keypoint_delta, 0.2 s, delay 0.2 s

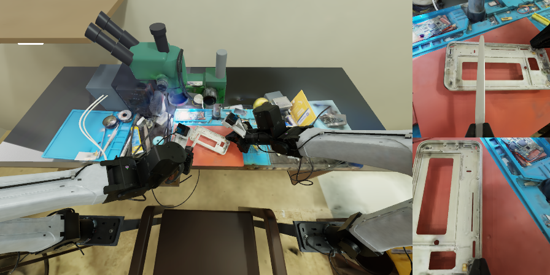R 84 501 276, -69 65 33, 44 1 90, 1. L -64 458 206, 39 62 68, 88 -5 -47, 8. Camera 541, -1 87 48, 100 1 0

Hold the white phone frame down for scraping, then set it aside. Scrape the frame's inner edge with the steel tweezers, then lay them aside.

R473503464520504531522504520 L500500500493501504507500497
